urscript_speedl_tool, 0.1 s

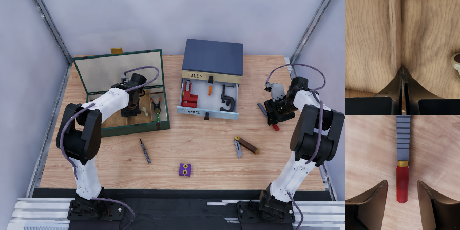R 426 941 541, -14 93 34, 93 1 36, 43. L -201 921 564, -24 88 41, 97 19 16, 0. Camera 974, -1 85 52, 100 1 0

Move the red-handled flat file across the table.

speedl(in_tool([-0.003, 0.000, 0.008, 0.00, 0.00, 0.00]), a=5) # right
rq_move(141) # right
speedl(in_tool([0.001, -0.058, 0.012, 0.04, 0.02, -0.07]), a=5) # left
rq_move(255) # left
